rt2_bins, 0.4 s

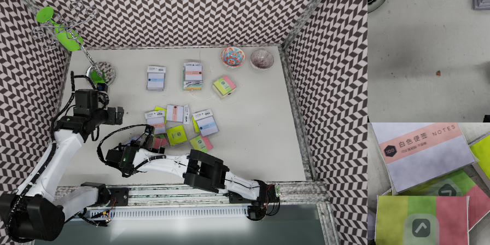R 200 114 34, 53 -15 -84, -28 -96 0, 94. L 327 265 137, 55 -7 -83, -13 -99 0, 94. Camera 3 -25 891, 34 0 -94, -2 -100 0

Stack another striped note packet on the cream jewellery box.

0 128 128 128 128 128 128 1 128 128 128 128 128 128 0
